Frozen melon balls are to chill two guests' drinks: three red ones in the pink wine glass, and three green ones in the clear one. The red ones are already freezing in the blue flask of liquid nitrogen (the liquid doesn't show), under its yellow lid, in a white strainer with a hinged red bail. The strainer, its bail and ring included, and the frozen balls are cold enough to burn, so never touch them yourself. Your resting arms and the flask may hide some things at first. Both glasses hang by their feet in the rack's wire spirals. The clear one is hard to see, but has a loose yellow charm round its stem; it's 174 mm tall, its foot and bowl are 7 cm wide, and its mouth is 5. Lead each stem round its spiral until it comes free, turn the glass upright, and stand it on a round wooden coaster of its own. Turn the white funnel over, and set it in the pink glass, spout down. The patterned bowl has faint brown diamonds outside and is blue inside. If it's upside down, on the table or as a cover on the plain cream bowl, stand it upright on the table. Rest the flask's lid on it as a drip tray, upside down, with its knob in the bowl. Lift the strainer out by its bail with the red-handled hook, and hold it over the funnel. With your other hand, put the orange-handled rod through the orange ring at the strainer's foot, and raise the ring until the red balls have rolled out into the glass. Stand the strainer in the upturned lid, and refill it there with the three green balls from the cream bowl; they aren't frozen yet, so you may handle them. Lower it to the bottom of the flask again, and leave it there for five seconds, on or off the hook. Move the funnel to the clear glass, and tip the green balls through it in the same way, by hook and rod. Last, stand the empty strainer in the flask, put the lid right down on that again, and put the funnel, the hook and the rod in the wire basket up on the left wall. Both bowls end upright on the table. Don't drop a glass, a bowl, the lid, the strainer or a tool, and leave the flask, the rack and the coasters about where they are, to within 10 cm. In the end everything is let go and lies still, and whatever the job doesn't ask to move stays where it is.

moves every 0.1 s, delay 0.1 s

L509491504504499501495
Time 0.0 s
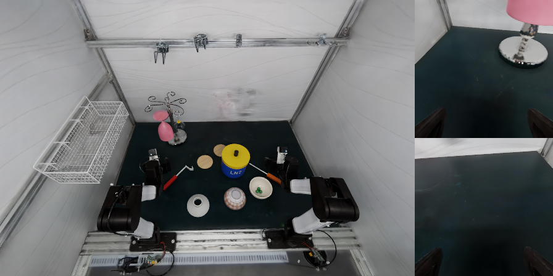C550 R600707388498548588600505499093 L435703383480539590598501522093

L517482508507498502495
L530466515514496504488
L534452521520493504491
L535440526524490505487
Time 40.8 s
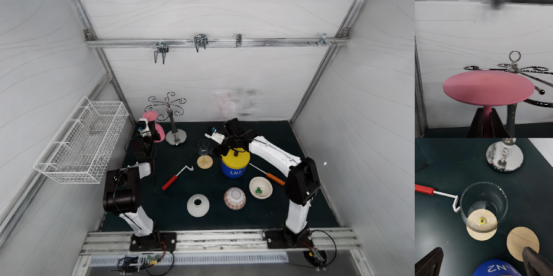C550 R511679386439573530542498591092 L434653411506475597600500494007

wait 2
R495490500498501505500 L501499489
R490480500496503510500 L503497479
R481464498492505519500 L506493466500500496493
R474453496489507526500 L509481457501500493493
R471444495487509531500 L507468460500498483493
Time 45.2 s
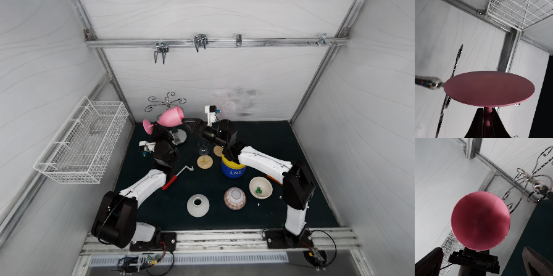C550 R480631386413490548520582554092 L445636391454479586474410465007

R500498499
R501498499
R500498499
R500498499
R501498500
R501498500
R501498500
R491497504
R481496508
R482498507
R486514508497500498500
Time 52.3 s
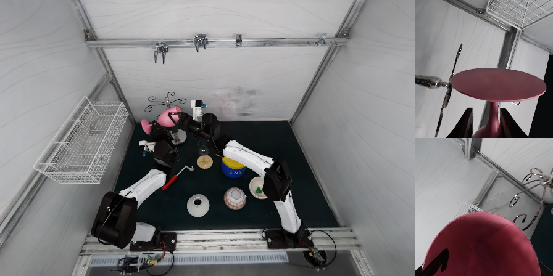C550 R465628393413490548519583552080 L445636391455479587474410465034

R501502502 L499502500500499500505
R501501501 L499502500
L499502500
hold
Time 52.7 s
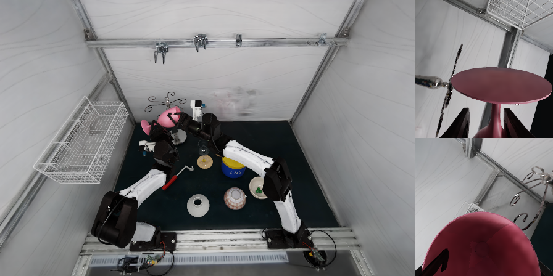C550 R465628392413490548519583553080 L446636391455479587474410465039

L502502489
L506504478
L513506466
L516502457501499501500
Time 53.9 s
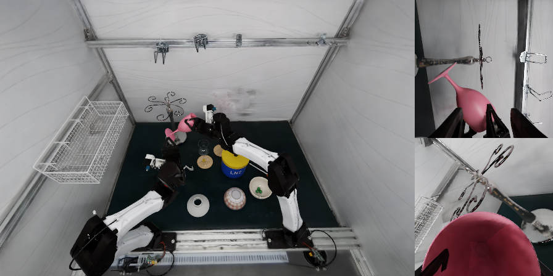C550 R485654408417517554547574549080 L464650372475494597512401497056

R544538516503500478500 L531525506478514533500
R545542517502501477500 L532522507478514532500
R547544518502501475500 L532524506479515531500
R548547518501501474500 L529528503479516532500
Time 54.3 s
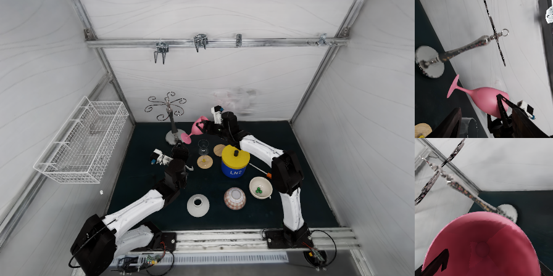C550 R498665415423531556561563549080 L472657374487508599538408512058

R549546513500502469500 L527531499479518532500
R551545509499504464500 L527531497479519531500
R545530496499505459500 L526530493479520531505
R540513486500505457500 L525530490480521530505
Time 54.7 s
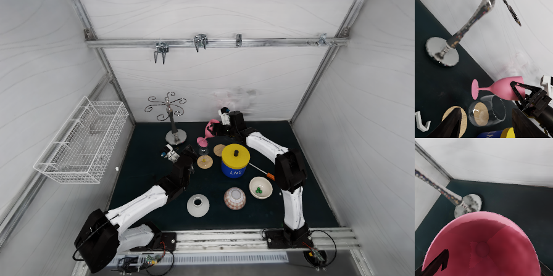C550 R515678420440554559580539546080 L482668374500529596569431521060

R533501480499505461500 L523531486480522530505
R528493476499505465500 L521531484480522530500
R521489480500504476500 L519530481480523529500
R517488487501503485500 L517529479480524528500
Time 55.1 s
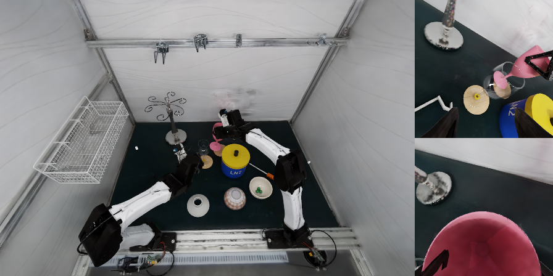C550 R521680416460570559589513544080 L488677371509547588588454516064

R513487492501502492500 L513529475479524527500
R509484495502502496500 L512528472479525526500
R505482496503502498500 L509527468479526525500
R504480498503502499500 L507525466479527525500
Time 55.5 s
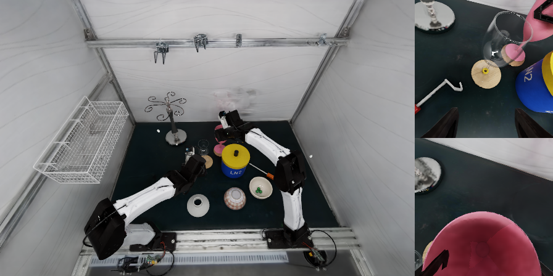C550 R525682414468575558590505543080 L493687363514568572598483497064

R502481498503501500500 L504523463478527524505
R500485499 L502521461478527523505
R499493498 L499519458477528522505
R498502498 L496517455476528521500
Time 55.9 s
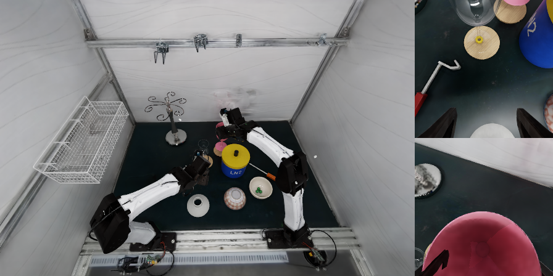C550 R526676414469572562591504542080 L495694352514585551596501472069

R498506499 L494513453475528519500
R499505500 L492510451474528518500
R500505500 L489506448473529517500
R500505501 L487503446473529516500
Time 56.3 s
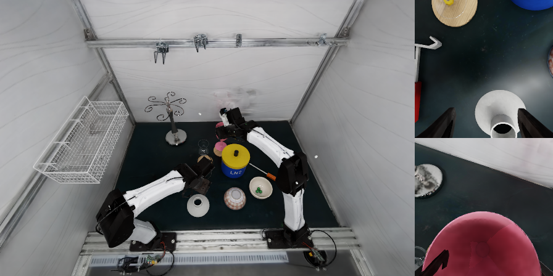C550 R525676414469573561590503542080 L495698340509596526583507445070

R500505501 L486499450475525514500
R500504501 L486496456477521512500
R500504501 L488495469484514508500
R500504501 L491495480490508505500
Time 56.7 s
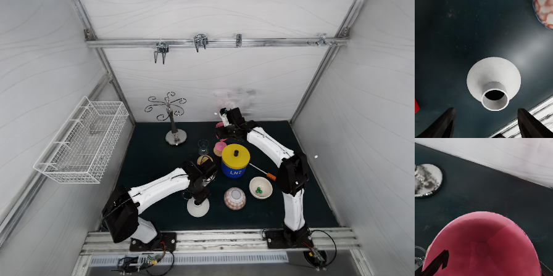C550 R525676414469573561590503542080 L493699330503600507569503428071

R500504501 L492495487494504504500
R500504501 L494495492496501503500
R500504501 L495495494497500502500
R500504501 L496495496
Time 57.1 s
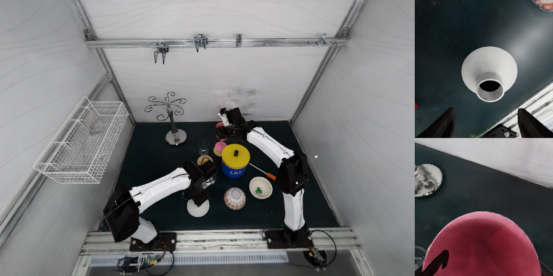C550 R525676414469573561590503542080 L492699326501600502565501424071

R500504501 L497495497
R500504501 L498497498
R499504500 L498499499
R500504500
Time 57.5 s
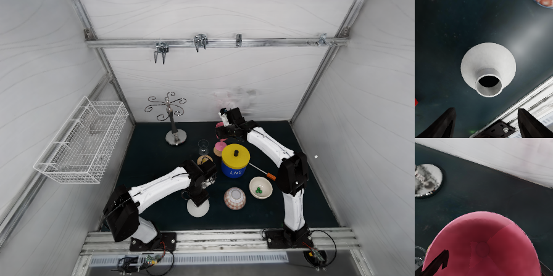C550 R525676414469573561590503542080 L491697326500600500565500424071

R500503500
R500503501
R500503500
hold
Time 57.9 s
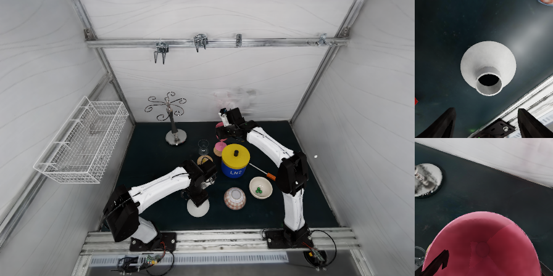C550 R525677414469573561590503542080 L491697325499600500565500424071

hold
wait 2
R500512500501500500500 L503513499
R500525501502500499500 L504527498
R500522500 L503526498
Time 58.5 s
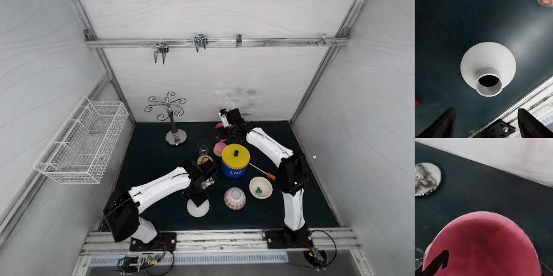C550 R525680414469573560590503542080 L491699326500600500565500424071

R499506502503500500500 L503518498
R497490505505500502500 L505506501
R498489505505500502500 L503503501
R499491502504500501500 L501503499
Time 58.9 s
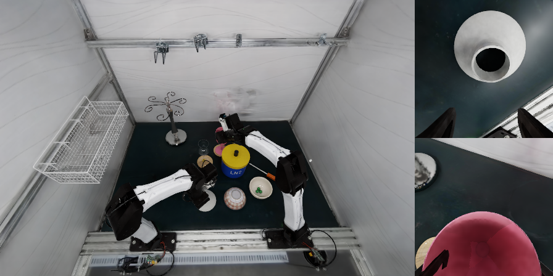C550 R525685414469573560590503543080 L492703325500600500565500424071

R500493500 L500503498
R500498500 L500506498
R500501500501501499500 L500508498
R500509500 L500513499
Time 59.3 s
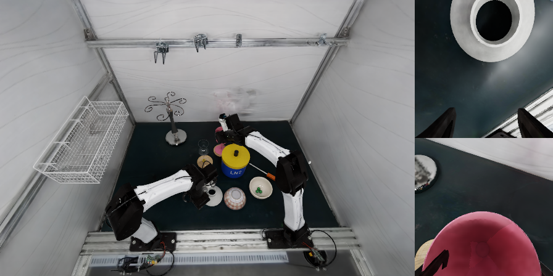C550 R525686414469573561590503543080 L492704325500600500565500424071

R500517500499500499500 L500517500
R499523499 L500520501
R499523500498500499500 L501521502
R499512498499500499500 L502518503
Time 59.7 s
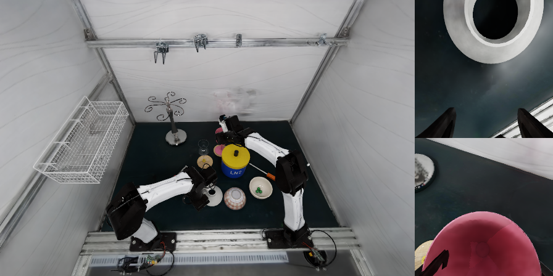C550 R525688414469572562591502542080 L491709324499600500565500424071

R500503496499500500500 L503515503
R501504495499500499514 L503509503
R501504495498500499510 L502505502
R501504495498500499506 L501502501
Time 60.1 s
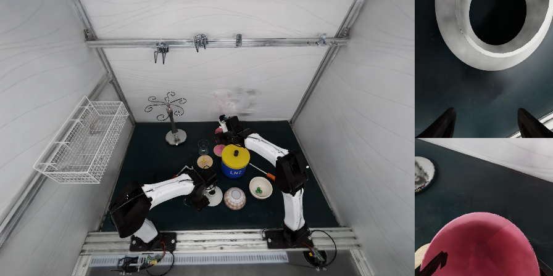C550 R525689415469571563591502542091 L492713325500600500565500424071

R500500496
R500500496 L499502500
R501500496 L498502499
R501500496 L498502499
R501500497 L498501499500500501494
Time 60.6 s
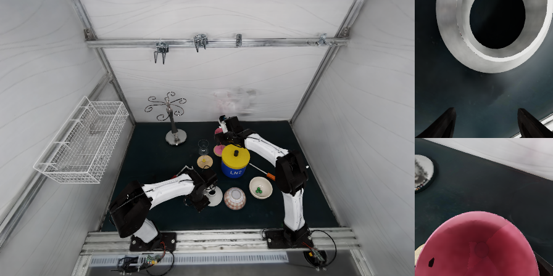C550 R525689415469571563591502542089 L492714325500600501565500424071

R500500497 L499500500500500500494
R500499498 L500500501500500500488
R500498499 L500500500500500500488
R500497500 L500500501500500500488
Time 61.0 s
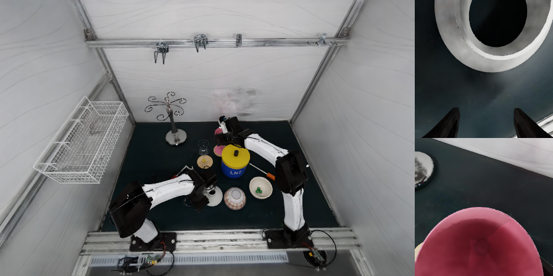C550 R525689414469572562590502543089 L492714325500600500565500424059

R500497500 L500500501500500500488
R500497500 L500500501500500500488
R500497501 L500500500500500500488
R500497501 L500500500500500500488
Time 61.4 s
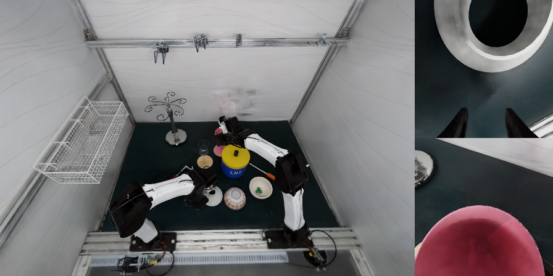C550 R525690414469573561590502543089 L492714325500600500565500424041

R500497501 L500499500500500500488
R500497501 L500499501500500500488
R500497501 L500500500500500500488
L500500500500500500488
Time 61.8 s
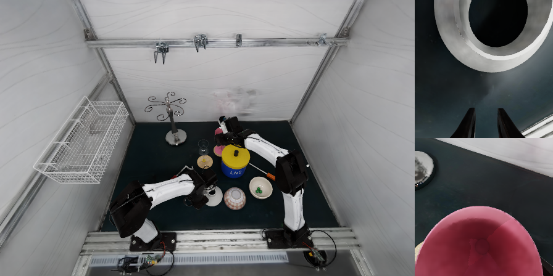C550 R525689414469572562590502543089 L492714325500600500565500424023

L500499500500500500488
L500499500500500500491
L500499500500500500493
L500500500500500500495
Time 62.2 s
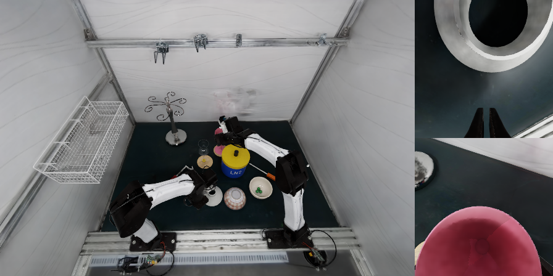C550 R525689414469572562590502543089 L492714325500600500565500424004

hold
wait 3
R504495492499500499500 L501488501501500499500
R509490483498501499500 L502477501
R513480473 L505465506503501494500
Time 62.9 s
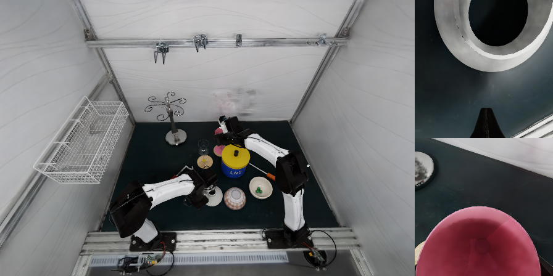C550 R526687413469572562591502542089 L492713325499600500565500424000

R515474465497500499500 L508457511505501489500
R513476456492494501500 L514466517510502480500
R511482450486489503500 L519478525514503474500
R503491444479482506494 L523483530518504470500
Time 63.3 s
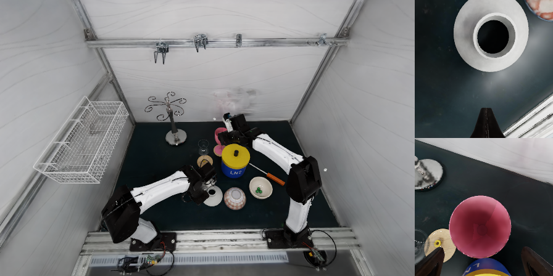C550 R530673403466571562589504545089 L495703329513599507565497424000

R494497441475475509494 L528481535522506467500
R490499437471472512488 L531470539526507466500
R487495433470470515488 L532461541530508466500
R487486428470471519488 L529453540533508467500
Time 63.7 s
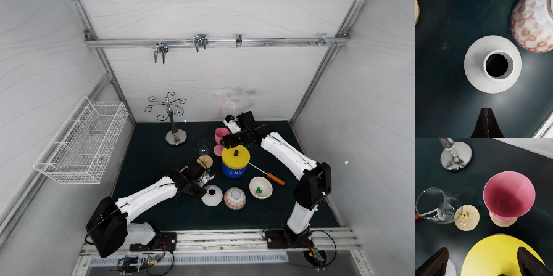C550 R529670390450577540579521558077 L498701336536591521563493422000

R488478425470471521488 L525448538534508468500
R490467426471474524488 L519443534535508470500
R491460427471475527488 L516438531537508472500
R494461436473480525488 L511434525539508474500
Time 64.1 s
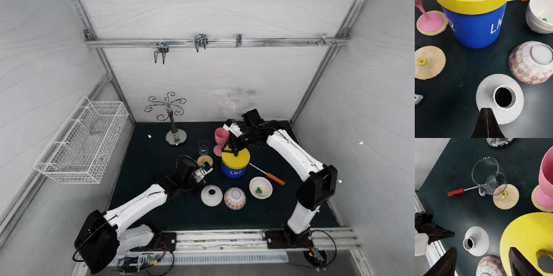C550 R526662369429570504555552566057 L502691346561566543557500418000

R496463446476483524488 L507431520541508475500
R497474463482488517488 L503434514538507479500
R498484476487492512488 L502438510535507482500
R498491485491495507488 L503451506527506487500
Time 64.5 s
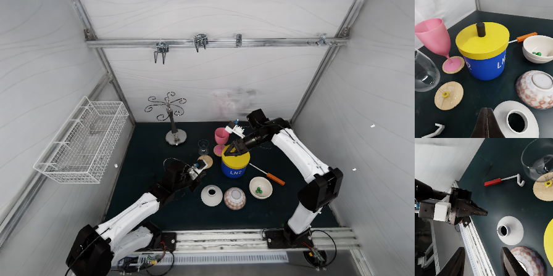C550 R525654358419557485537569561038 L502678350573539555555514418000

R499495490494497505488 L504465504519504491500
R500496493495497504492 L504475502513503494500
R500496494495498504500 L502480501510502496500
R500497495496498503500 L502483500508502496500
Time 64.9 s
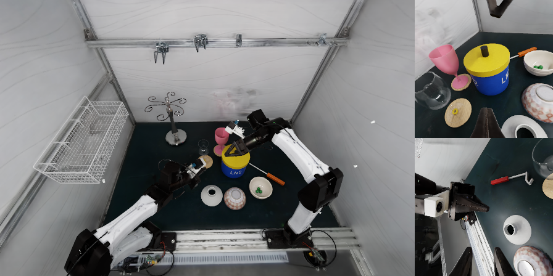C550 R524652356418554482534572560026 L503673351576530557554520418000

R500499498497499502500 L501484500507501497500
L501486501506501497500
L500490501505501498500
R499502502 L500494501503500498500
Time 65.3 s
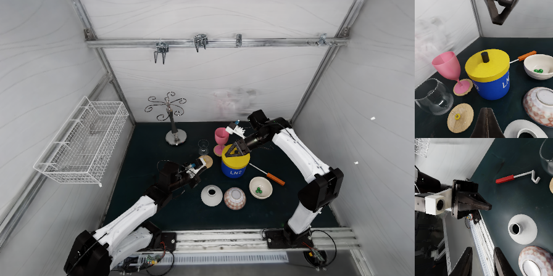C550 R525651355417552480532574559026 L503670351578525557553523418000

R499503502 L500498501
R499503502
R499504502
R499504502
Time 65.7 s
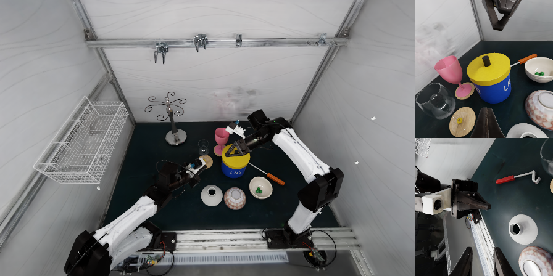C550 R525651355417552480532574559026 L503669352578523558553524419000

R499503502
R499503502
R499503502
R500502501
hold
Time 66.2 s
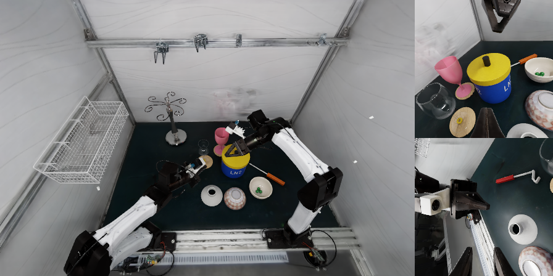C550 R524652356417552480532575558026 L503669352578523558553524419000

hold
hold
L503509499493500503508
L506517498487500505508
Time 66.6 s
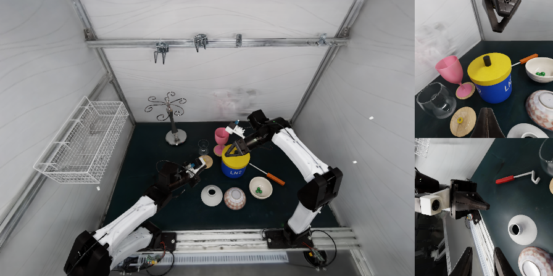C550 R524652356417552480532574559026 L503669352578524558554524419001

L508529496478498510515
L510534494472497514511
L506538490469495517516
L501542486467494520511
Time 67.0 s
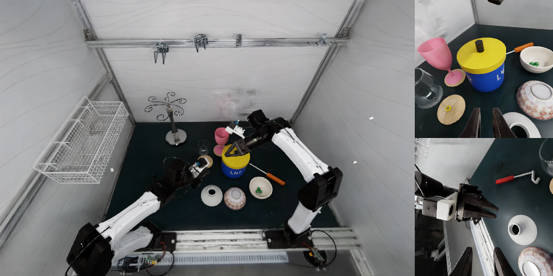C550 R524652356417552480532574558026 L507678350573544552553511416019

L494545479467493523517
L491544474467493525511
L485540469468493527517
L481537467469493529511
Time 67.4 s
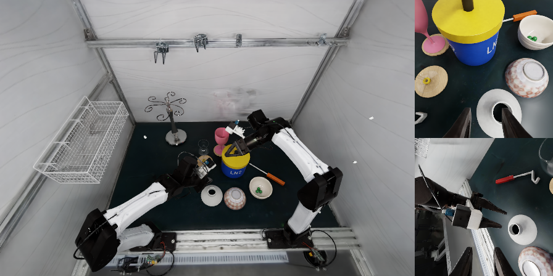C550 R524652356417552480532574558026 L507689345558572537556497417040

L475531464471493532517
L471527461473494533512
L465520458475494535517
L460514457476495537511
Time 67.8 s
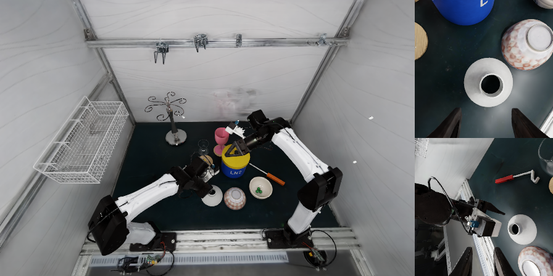C550 R524652356417552480533574558026 L503696337537591521561493421059

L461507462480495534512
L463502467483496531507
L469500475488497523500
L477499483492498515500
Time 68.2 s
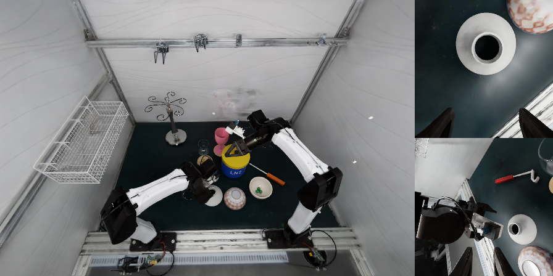C550 R524652356417552480533574558026 L496698327508600504565498424074

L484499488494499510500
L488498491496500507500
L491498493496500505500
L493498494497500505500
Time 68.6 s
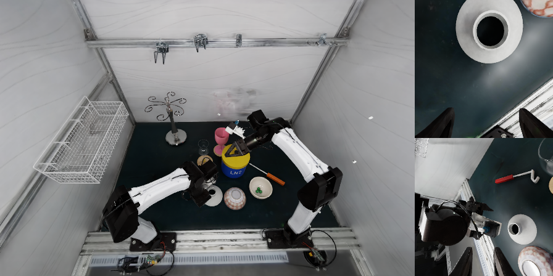C550 R524652356417552480533574558026 L493698326503600502566499425074

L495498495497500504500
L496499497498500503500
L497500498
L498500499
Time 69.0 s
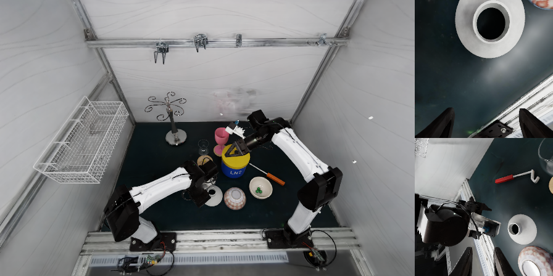C550 R524652356417552480533574558026 L492698325500600500566500425074

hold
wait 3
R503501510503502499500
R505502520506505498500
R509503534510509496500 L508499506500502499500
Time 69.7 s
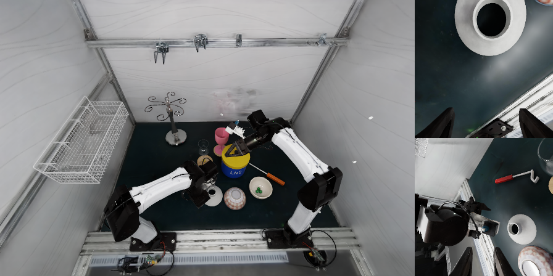C550 R525653357417553481533574558026 L492698325499600499566500425074

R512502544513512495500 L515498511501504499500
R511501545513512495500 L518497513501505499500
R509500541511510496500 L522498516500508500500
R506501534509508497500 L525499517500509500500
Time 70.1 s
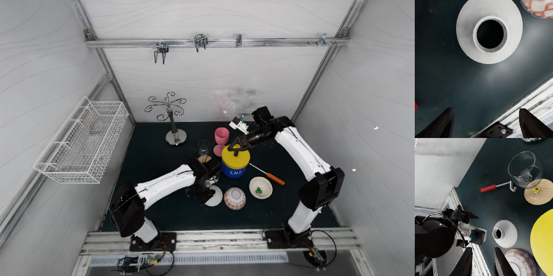C550 R529653367418558497544565562026 L497697329500600500564500423074

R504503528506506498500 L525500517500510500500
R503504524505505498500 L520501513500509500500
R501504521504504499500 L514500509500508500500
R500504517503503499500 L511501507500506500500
